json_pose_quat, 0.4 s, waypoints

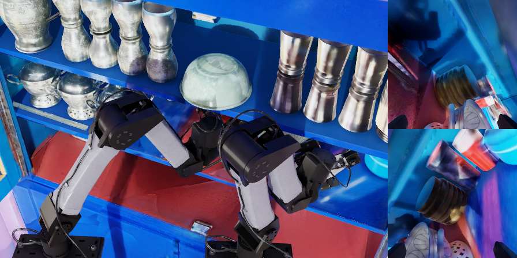R 255 -420 107, 91 -34 -24, -39 -49 -77, 92. L 365 -227 115, 79 -61 -7, -30 -49 82, 92. Camera -654 -126 1013, 74 3 -67, 4 -100 0
{"right": {"position": [0.255, -0.420, 0.107], "rotation": [0.171, -0.631, 0.472, -0.591], "gripper": 0.092}, "left": {"position": [0.365, -0.227, 0.115], "rotation": [0.495, 0.724, 0.111, 0.467], "gripper": 0.092}}

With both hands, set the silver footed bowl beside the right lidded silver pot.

{"right": {"position": [0.279, -0.429, 0.124], "rotation": [0.146, -0.555, 0.480, -0.663], "gripper": 0.076}, "left": {"position": [0.386, -0.246, 0.107], "rotation": [0.472, 0.718, 0.127, 0.495], "gripper": 0.076}}
